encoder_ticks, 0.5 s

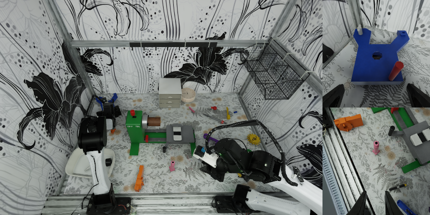R joints 55 47 56 -65 -5 -7, 109 -124 214, 26 50 -83, 89 -45 1, 30. L joints 7 126 70 25 -14 -10, 556 416 45, 80 35 -49, 40 -92 0, 94. Camera -125 60 884, 64 -1 -77, -1 -100 0
2676,2586,2685,1309,1988,1966,30,2127,3485,2848,2329,1889,1930,94

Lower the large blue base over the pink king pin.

2676,2586,2685,1309,1988,1966,29,2141,3486,2839,2336,1934,1940,94
